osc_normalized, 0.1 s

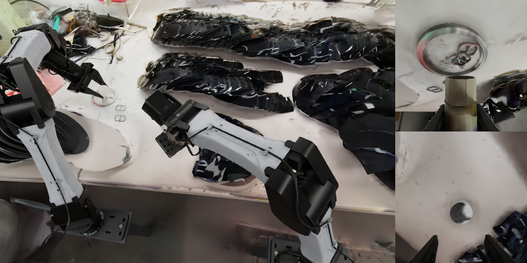R 255 103 83, 19 22 -96, 76 -65 0, 58. L 406 390 65, 2 -54 -84, 95 -25 18, 37. Camera -7 -20 750, 41 9 -91, 16 -99 -2

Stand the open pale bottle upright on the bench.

[0.000, 0.000, 0.000, 0.000, 0.000, 0.000, -0.23, 0.002, -0.001, -0.001, 0.006, -0.003, 0.005, 1.00]
